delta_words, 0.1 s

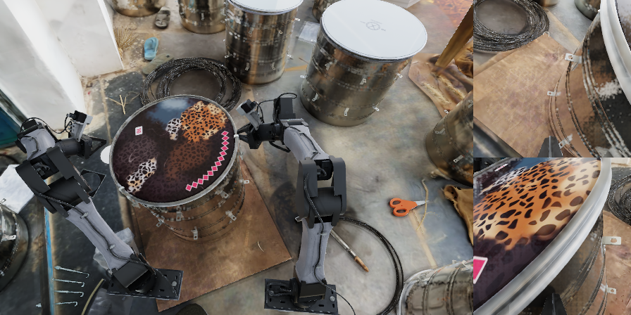R 20 759 569, -85 46 25, 40 27 87, 0. L -448 810 566, 59 55 59, 80 -28 -53, 0. Camera 1221, 2 85 53, 100 -3 0

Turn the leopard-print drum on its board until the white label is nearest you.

R left 42 up 13 near 6 tipnear 2 ccw 6 tipleft 5 L left 4 up 1 away 20 tipleft 2
